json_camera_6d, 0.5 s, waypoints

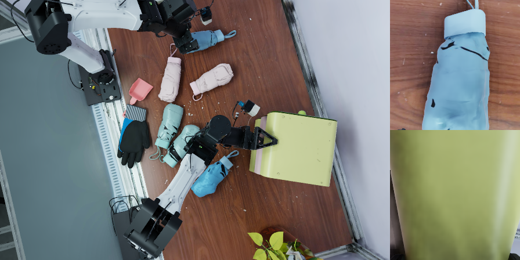R 220 35 720, 98 14 11, 12 -6 -99, 72. L -11 -337 844, 46 -11 88, 33 94 -6, 82. Camera 915, -1 -6 -100
{"right": {"position": [0.220, 0.035, 0.720], "rotation": [0.136, -0.988, 0.076, 0.116, -0.060, -0.991], "gripper": 0.072}, "left": {"position": [-0.011, -0.337, 0.844], "rotation": [0.822, -0.318, -0.473, 0.330, 0.942, -0.060], "gripper": 0.082}}

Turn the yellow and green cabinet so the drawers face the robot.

{"right": {"position": [0.221, 0.035, 0.718], "rotation": [0.137, -0.988, 0.073, 0.119, -0.057, -0.991], "gripper": 0.087}, "left": {"position": [-0.010, -0.336, 0.843], "rotation": [0.820, -0.314, -0.478, 0.330, 0.942, -0.053], "gripper": 0.082}}
